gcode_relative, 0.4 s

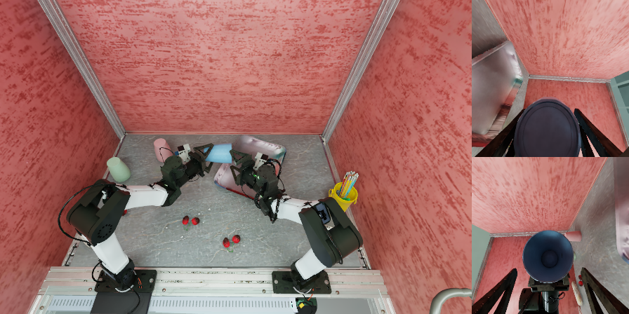R 380 -60 229, 76 65 -3, -3 -1 -100, 94. L 419 24 229, 76 -66 0, 1 0 100, 69. Camera -147 -69 895, 63 0 -77, 1 -100 1

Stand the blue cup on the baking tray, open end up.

T1 G91 G1 X12.6 Y11.0 Z-0.2
T2 G91 G1 X0.0 Y0.0 Z0.0 A0.0 B0.0 C0.0 S56.6
